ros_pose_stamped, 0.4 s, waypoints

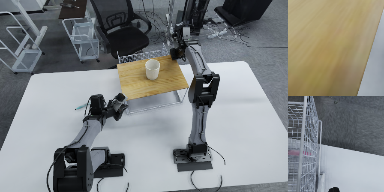R 569 -215 177, 58 2 -81, 17 -98 9, 0. L 266 110 106, 49 -71 -50, -82 -57 -1, 6. Camera -127 26 854, 52 -2 -85, -7 -100 -1
right_pose: {position: {x: 0.5687, y: -0.2153, z: 0.1772}, orientation: {x: 0.947, y: 0.096, z: 0.305, w: 0.019}}
right_gripper: {position: 0.0000}
left_pose: {position: {x: 0.2663, y: 0.1101, z: 0.1061}, orientation: {x: 0.766, y: -0.406, z: 0.443, w: 0.228}}
left_gripper: {position: 0.0062}

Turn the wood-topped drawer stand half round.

right_pose: {position: {x: 0.5667, y: -0.2107, z: 0.1705}, orientation: {x: 0.949, y: 0.102, z: 0.297, w: 0.012}}
left_pose: {position: {x: 0.2618, y: 0.1092, z: 0.1043}, orientation: {x: 0.764, y: -0.406, z: 0.441, w: 0.238}}
left_gripper: {position: 0.0017}
